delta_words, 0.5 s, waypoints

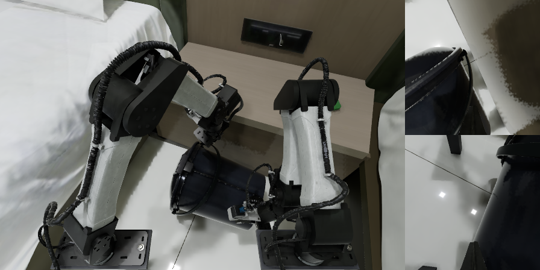R 112 723 193, -68 73 -4, -12 -5 99, 0. L 24 611 452, 0 93 36, 72 -25 65, 0. Camera 914, -1 80 60, 100 1 0

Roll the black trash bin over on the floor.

R left 10 up 8 near 1 tipaway 1 ccw 1 tipleft 5
